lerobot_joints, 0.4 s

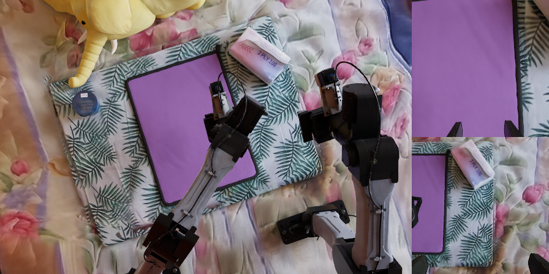R joints -12 77 101 -85 -7 -10, 275 -289 334, 50 1 -87, 0 -100 -1, 92. L joints -50 124 109 -57 -21 -44, 359 -90 120, 45 1 -89, -4 -100 -4, 40. Camera 206 7 1329, 9 -4 -100, -32 -95 0
{"right_j1.pos": -12.1, "right_j2.pos": 77.1, "right_j3.pos": 100.9, "right_j4.pos": -84.8, "right_j5.pos": -6.7, "right_j6.pos": -10.3, "right_grip.pos": 100, "left_j1.pos": -50.4, "left_j2.pos": 124.2, "left_j3.pos": 108.8, "left_j4.pos": -57.2, "left_j5.pos": -20.7, "left_j6.pos": -44.3, "left_grip.pos": 44}

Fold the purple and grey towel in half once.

{"right_j1.pos": -12.1, "right_j2.pos": 77.1, "right_j3.pos": 100.9, "right_j4.pos": -84.8, "right_j5.pos": -6.7, "right_j6.pos": -10.3, "right_grip.pos": 100, "left_j1.pos": -52.6, "left_j2.pos": 134.8, "left_j3.pos": 120.1, "left_j4.pos": -57.3, "left_j5.pos": -22.7, "left_j6.pos": -48.0, "left_grip.pos": 43}
